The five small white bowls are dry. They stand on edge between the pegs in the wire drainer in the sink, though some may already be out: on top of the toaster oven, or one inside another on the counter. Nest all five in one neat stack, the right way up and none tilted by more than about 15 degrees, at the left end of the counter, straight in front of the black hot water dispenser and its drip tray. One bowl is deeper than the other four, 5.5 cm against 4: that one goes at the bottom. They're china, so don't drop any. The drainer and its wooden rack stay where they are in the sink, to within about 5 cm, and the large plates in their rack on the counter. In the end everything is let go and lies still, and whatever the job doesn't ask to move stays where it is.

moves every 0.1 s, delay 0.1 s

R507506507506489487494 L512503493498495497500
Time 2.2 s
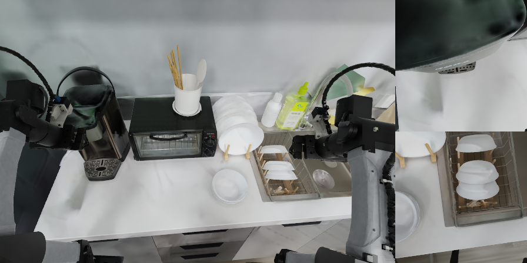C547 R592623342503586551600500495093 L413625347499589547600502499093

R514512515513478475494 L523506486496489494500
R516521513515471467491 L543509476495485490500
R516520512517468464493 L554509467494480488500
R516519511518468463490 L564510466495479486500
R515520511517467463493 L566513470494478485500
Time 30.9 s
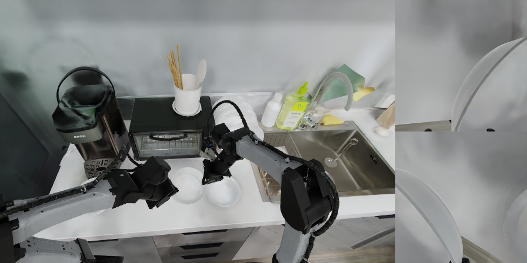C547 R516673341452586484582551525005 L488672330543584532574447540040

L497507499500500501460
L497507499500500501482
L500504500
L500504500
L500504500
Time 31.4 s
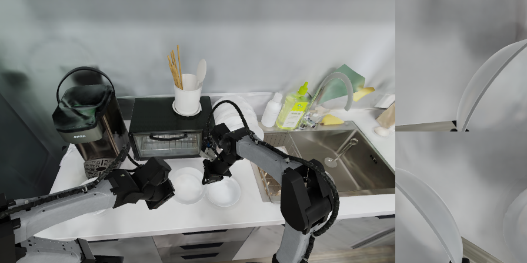C547 R516673341452586484583550525005 L488673330542585531575448540005

L499504500
L499503500
R499500500499500501529 L499502499
R499499499499500501529 L499501499
R500500499499500501521
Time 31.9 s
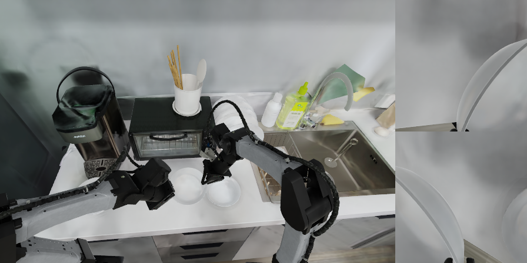C547 R516673341452586484583550526022 L487675329542585531575448540005

R502501498 L502496502
R514490497498498497500 L503495502
R525479496497497495500 L503495502
R545474507506490489500 L488496498500503500496
R563476517515484483500 L473497495499505500496
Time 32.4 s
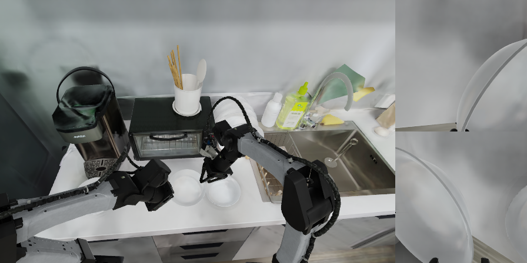C547 R517668342452586484581551529033 L487676329541586531576449541005

R580485530526477475505 L450498490497508500496
R590491540533472469505 L433499486496510500496
R593493546536471466505 L427499483496513500496
R593492550538471465500 L428500479496515499496
R590488554540471465500 L431500479497517498496
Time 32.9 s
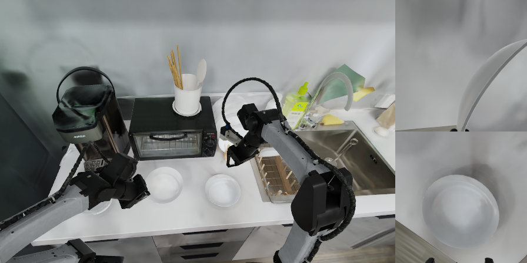C547 R544659356473596509578516561039 L463674330541586530575449543005

R588486556541471466500 L434499478498518497496
R585489555542472465506 L436498480498518497496
R581491555543472464506 L439494483500518496496
R574497547545473463500 L440491489500517495496
R568498542548473463500 L439489492502515495496
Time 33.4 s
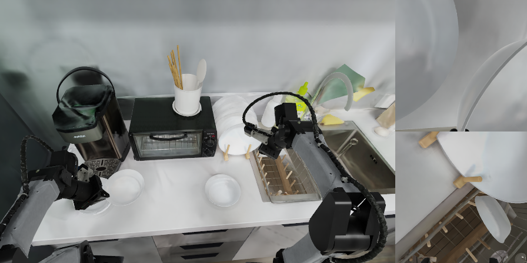C547 R576655372495586552550457576045 L427675328538589526576454546005

R562505531549473463500 L442490493501512494496
R556505525550472463500 L445490494501509493496
R548511518543476468500 L460491495500506493496
R541515513536480473500 L472492496499503493496
R529521511523488483500 L492492495499502493496
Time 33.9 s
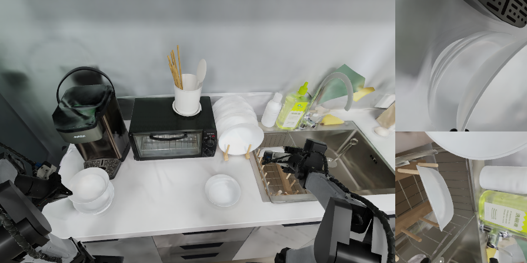C547 R599668374499554584508416554045 L397674330538589526577454545005

R518530507511495492500 L505493495499501492496
R509530505504499497500 L512494494498500491496
R504534503500501500500 L514494493498500491496
R504528500498502501500 L514494494498500491496
R504520499498503501500 L513494494498500491496
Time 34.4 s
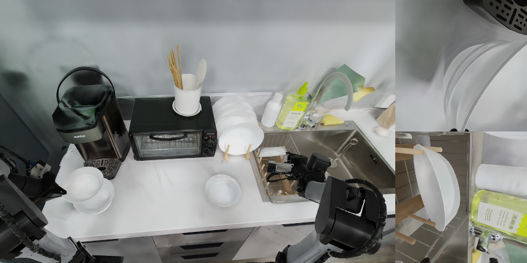C547 R605679376497546589498411546045 L393674330537589526578455544005

R504511498500503501500 L513494494498500491496
R504510498500503501500 L512494495499500492496
R504512497499503501500 L511494497500500493496
R503513496498503501500 L509495499500500495496
R503513496498503501500 L506497500501500497496
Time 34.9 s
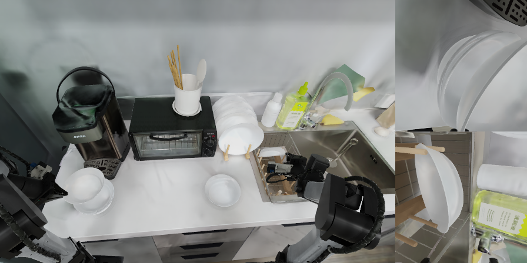C547 R605680377497545589497411545045 L395673328542587524575451545005

R503508498498503501500 L502499500
R504504499499503501500 L501500500
R503501500
R502500500
hold
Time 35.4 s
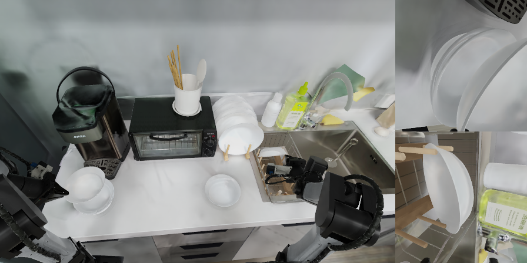C547 R605682376498546589499411546045 L396672329544586525574449544005

hold
hold
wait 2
R499494513510495499500 L505510502503500499496
R498488526521491498500 L510520504507500497496
R497495533523490499500 L509527502506500498496
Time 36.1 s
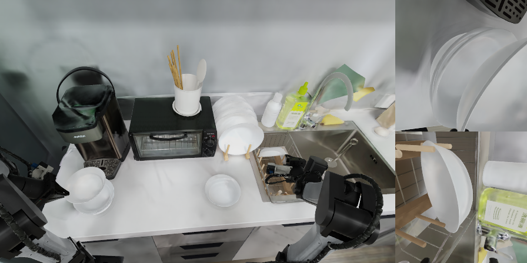C547 R606683377498544590499410544045 L397674328546585525573448544005

R497497534522490500500 L503526503505500500496
R499493532517493500500 L497520505504500502496
R500493528512495500500 L496517505503500502496
R499493525507497500500 L499512503501500500496
R498498523504498500500 L501508501
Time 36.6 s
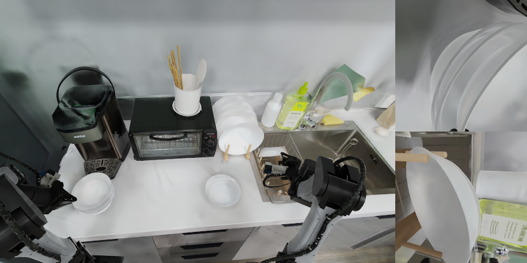C547 R606690387491532594500405532045 L400682327547584527572446543005

R495500523502498500500 L501504500499500499524
R493502523 L501503500500500499524
R495500516502499499488 L500503500499500499517
R497499510501499500488 L498505498
R498499505501499500478 L498505498
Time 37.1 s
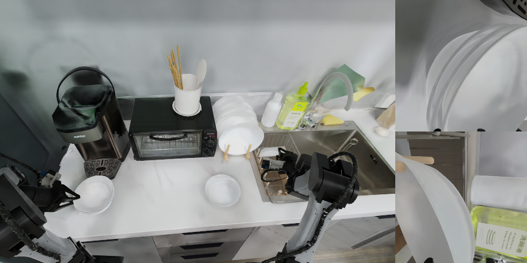C547 R605691394490530595499405530037 L401682328549582529571443543027

R499498504501499500484 L498505498
R499496507502499500487 L499505497
R498494509503499500495 L499505496497501501500
R498493509504499500494 L497494491497502500500
R497492508504499500500 L495484485496503499500
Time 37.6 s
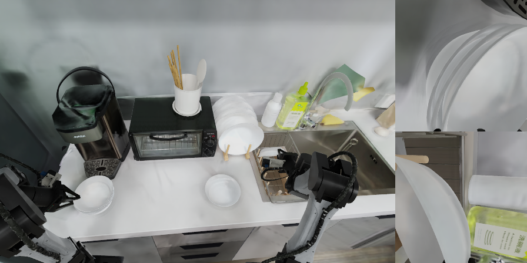C547 R606690395490528595499404528014 L401682328549582528570443543027

R497490507505499500495 L491473484496502499500
R497490506505499500500 L490466487497502499500
R498490506505499499489 L499457492498500499500
R499491505504500499491 L507450496498499499500
R501489498500500500494 L528456497498497500500
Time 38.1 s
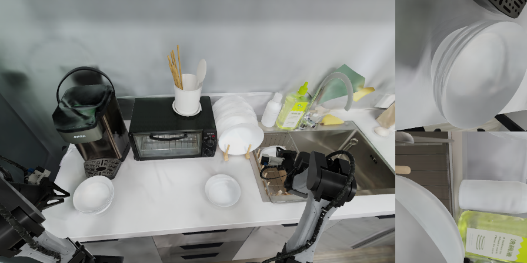C547 R604688397488524596500403524006 L396672326549582528570443543027

R500485493496500500495 L544462498498494501500
R501478487493500501495 L561470496497493500505
R499473483490499501495 L566476495495491498505
R497472469478498501495 L565480495494490497505
R495479453464497501495 L562482497494488498500
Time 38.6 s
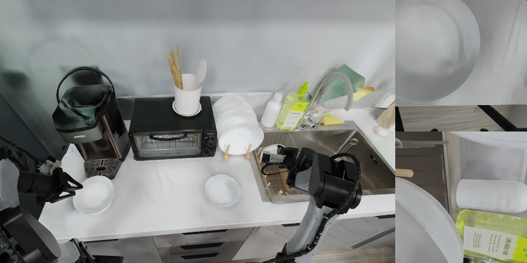C547 R603681396488529595502404529005 L415659326545585528573447543032

R495481444455499506495 L559482499496486499500
R495494435446502511495 L556482502497484500500
R495509433440506522495 L554482505498484501500
R491513430437510532495 L553482508500483502500
R491516425432515540495 L553480511502484502506
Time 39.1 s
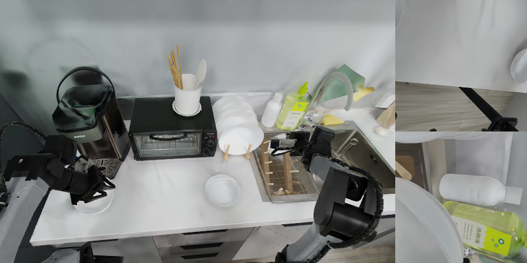C547 R605660393488545589499411545006 L443652322545586522574450546033

R490515419427521547495 L554474514505484501506
R488517414422526553494 L554472514506487500505
R485520410416531559494 L554473513506489499500
R477527407411536561494 L543482514506492498500
R467531403407541564494 L534489515507495497500
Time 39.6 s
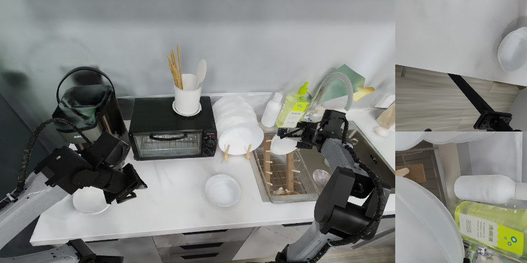C547 R606652392483561577513424563006 L468647320542589519577454545040

R445536400408546562494 L521496516507495497500
R422540397408552561494 L517499516508497496500
R394545390407555559494 L511499512507498497500
R370552386407556556494 L505500508505498499500
R349557379406556553495 L502497507504498499500
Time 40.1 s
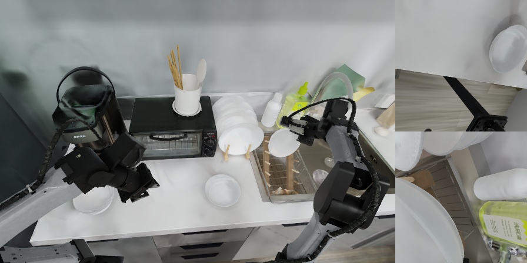C547 R604651391479571567537443573006 L475648322542588520576453545040

R327560373405555551495 L502497507504498499500
R335561373410548549494 L502496507504498499500
R344560373414545549493 L502496506504498499500
R348559374417542551492 L502496507504497499500
R341540387427536541495 L502496507505497499500
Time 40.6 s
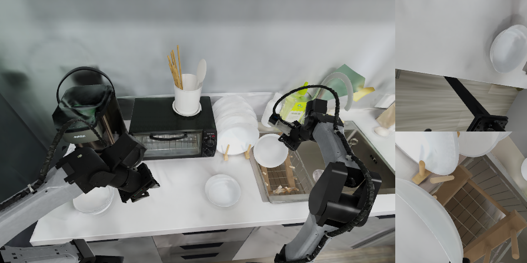C547 R585662378476589539566486573005 L475649322542588520576454545040

R379505426453533523495 L502496506504498499500
R410497452467532514495 L501496504503499499500
R416496462474529512495 L500498502
R415494466478523512495 L500498501
R415494468480519512495
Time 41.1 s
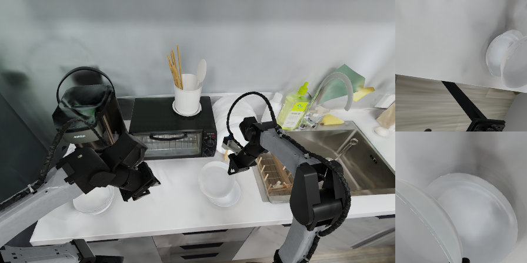C547 R538674351461592495583538542005 L475648323542588524575452545040

R434494473484512510495
R451497477487506508495
R472498485491503506495
R485495491494502506495
R491492495497501506495
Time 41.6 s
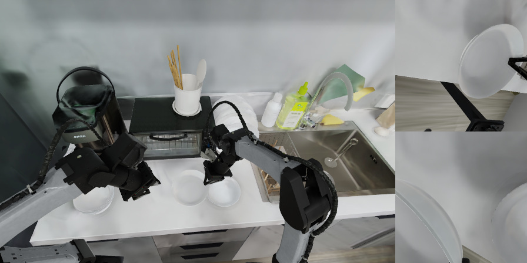C547 R518676342457589486585546527005 L475648323542587524575451545040

R493491495497500506495
R493491494498499506495
R494491494498499506495
R495492495498499505495
R496493495498499504495
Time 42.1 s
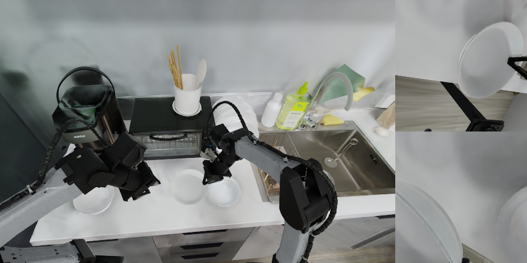C547 R516675342454588485584548525005 L475648323542587524575451545040

R498494497
R499495498
R500496499
R500496499
R501497500
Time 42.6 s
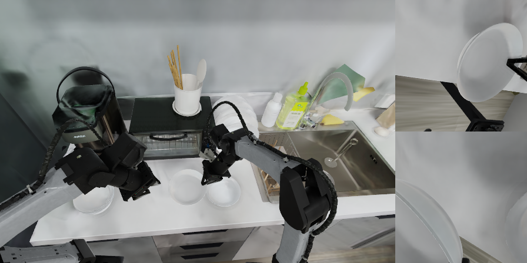C547 R515674341452586483583551524005 L475648323542587524575451545040

R501497501
R501497501
R500497501
R500497501
R500498502
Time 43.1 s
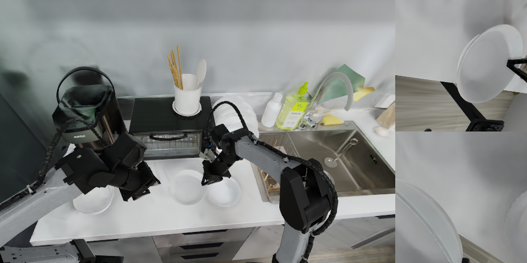C547 R515674341452586483583551524005 L475648323542587524575451545040

R500499502
hold
hold
hold
hold
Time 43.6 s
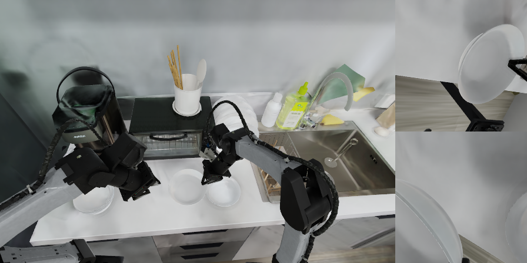C547 R515673341452586484582551525005 L475648323542587524575451545040

hold
L509508506504498499500
L519517512507497498500
L526528513508497498500
L528531515508497498500
L526530515506497499500
L523528515505498499500
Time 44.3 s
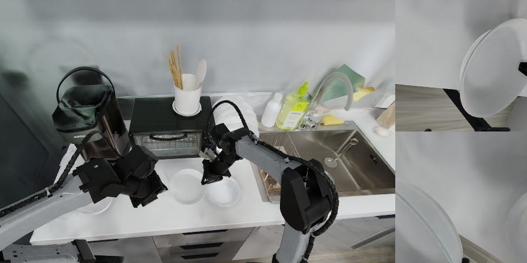C547 R515673341452586484582551525005 L481658323541587526576451543040

L519523515504499498500
L517521514504499498500
L515520513503499499500
L515520513503499499500
L509515509502499500500
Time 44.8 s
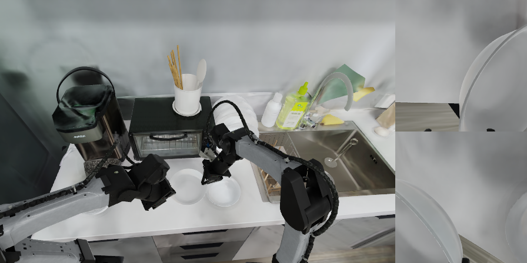C547 R515673341452586484582551525005 L487668326541587527576451543040

L503510505501499501500
L501505504501499501460
L501504504501499501460
L501504504501499501482
L499505503
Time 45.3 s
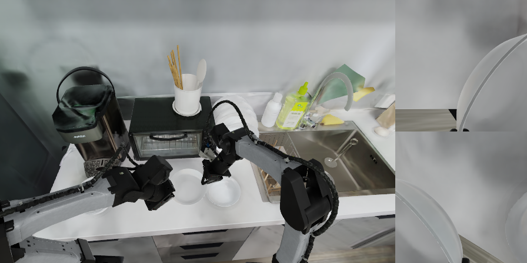C547 R515673341452586484582551525005 L488670327541587528575450544005

L500505502501501502500
L500505503502501502500
L499505502502501502496
L499505502501501502496
R500500499500500500529 L498504501501501503496
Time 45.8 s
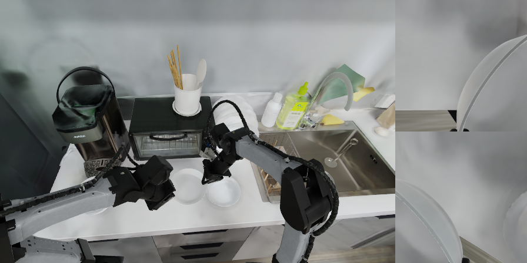C547 R516673342452586484582551526005 L488670327541587528575450544005

R499500499500500500529 L498503500501501503496
R500500497499500500521 L498502500
R501501497 L503493501501500497496
R511489495497500499500 L507489503502500495496
R520477493496499498500 L507489503502500495496
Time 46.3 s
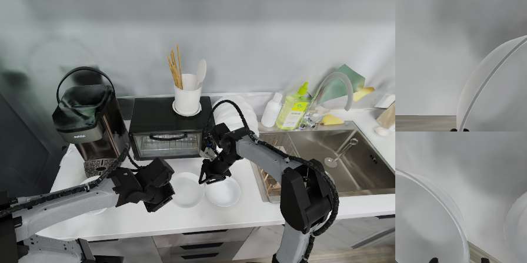C547 R516673342451586484582551525033 L486674326536590526579456543005

R536468497497505498500 L492490500501502495496
R551467501498510498500 L477490498500505496496
R567473501499518498500 L454493495498507496496
R574479502499522499500 L436498491496509499496
R578486498498524499507 L427503487495511500496
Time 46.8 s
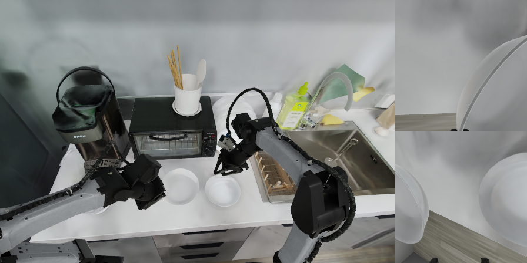C547 R532661346449586493585552513033 L477670328540587528577451541005

R578492493496525499507 L427503482495514499496
R577495492495524499506 L431502482496515498496
R575494493495524499500 L434501482497516496496
R571494494495523500500 L437500484497516496496
R567492496496522500500 L438497486498516495496
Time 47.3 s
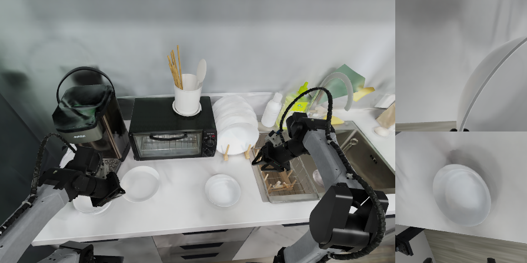C547 R566655349450586513583552479041 L442670329538588528577453543005

R553492498498517500500 L440493491499515494496
R540496499498513500500 L439490495500513493496
R521503498497506501500 L442491496500510492496
R507507498496501501500 L445491497500508491496
R501508498496499501500 L460492498500504491496
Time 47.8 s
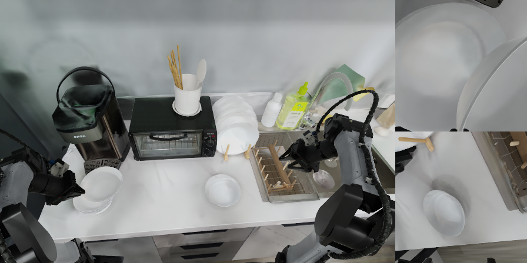C547 R586650350456586526576552461041 L408670329537590525578456544005

R500507498496499501500 L471493500499499490496
R500507498497499501500 L492494498499499490496
R500507497497499501500 L505495496498500490496
R499507497497499501500 L513495494497500490496
R499507497497499501500 L514495494497500490496
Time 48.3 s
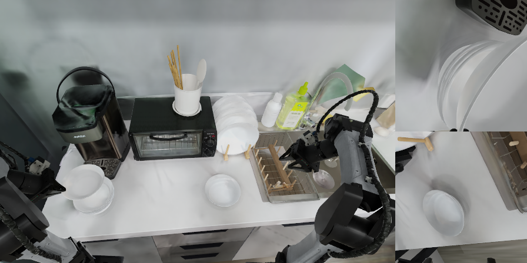C547 R587650350455586526576552461041 L394670331537589526578455543005

R499506498497499500500 L514495495497499490496
R500505498 L513495495497499490496
R500503498 L513495496498499491496
R500502498 L511496497499499492496
R500501498 L508496498500499494496
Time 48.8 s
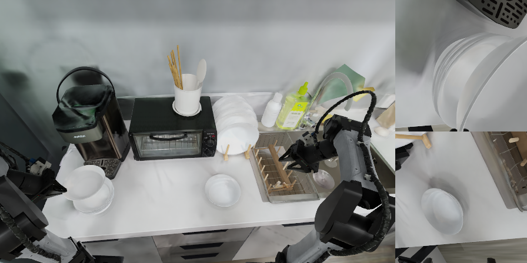C547 R586652350454586524576551460041 L396669330541588524576453544005

R500502498 L505498499500499496496
L502499500
hold
hold
hold
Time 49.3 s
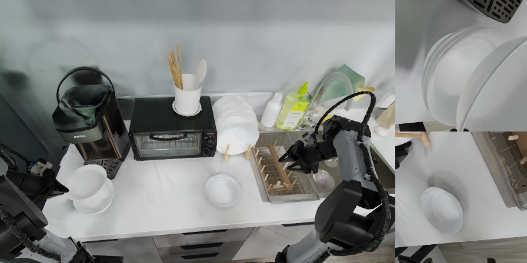C547 R586652349454586523576551460041 L397668329545586524574449545005

hold
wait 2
L502508500503500499496
L505516501506501498496
L506524499505501498496
L506527498504501499496
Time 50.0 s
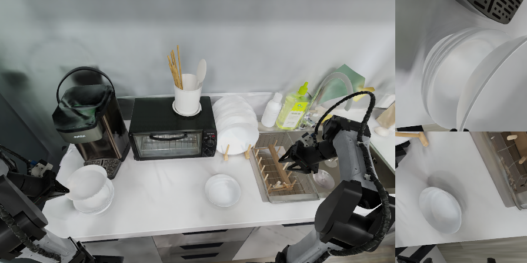C547 R586652349455586523576551460041 L398671329546585526572447544005

L502523500503500500496
L500520501
L500518501
L502517500501500500496
L503513499500501499496
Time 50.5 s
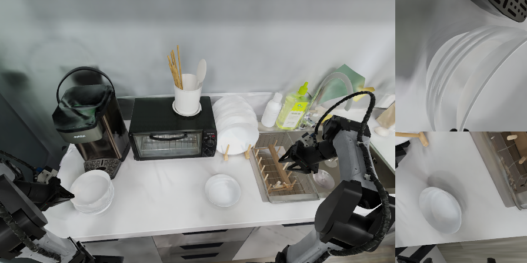C547 R586652349455586523576551460041 L399678328547584527572446543005

L504508498
L504505498499501499524
L504504498500500499524
L503504497499500499517
L503505496
